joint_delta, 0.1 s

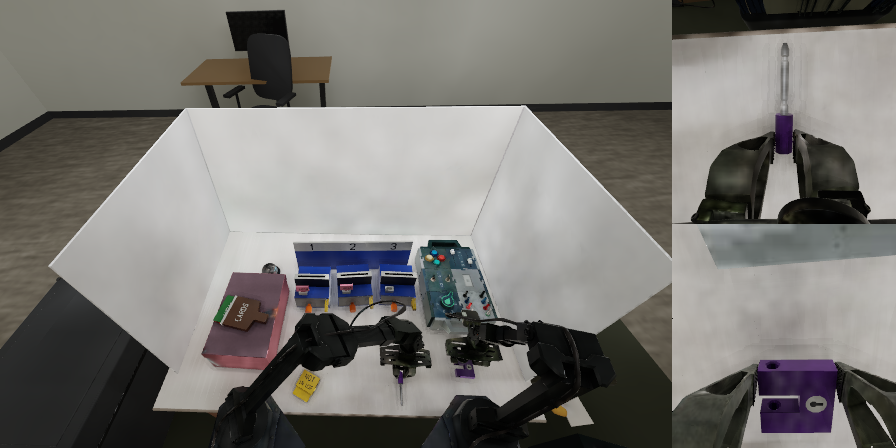R joints -13 1 63 2 21 -9, 199 -328 53, 5 0 -100, -9 -100 0, 54. L joints -65 38 1 -13 58 -55, 155 -127 46, -21 2 -98, 5 100 1, 14. Camera -123 36 1010, 69 4 -72, 3 -100 -3

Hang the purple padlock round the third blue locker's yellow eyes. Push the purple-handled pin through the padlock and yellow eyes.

R503500499500501501488 L503488504501499499490
